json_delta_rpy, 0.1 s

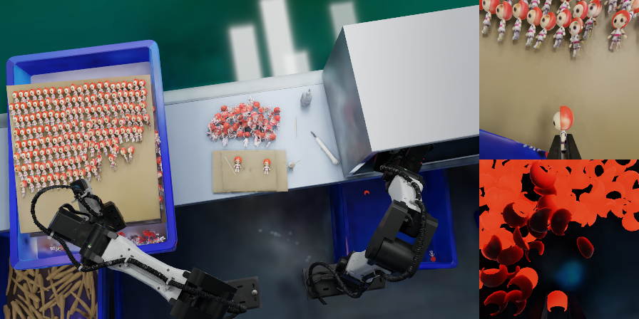R 310 -353 17, 48 -18 -86, -36 -93 -1, 17. L 245 413 158, 50 10 -86, 29 -95 6, 5. Camera 29 110 1413, 23 -3 -97, -15 -99 0

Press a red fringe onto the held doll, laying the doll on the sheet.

{"right": {"position": {"x": 0.5, "y": -0.7, "z": 5.3}, "rotation": {"roll": -0.1, "pitch": -0.5, "yaw": 0.0}, "grip": 0.17}, "left": {"grip": 0.00}}
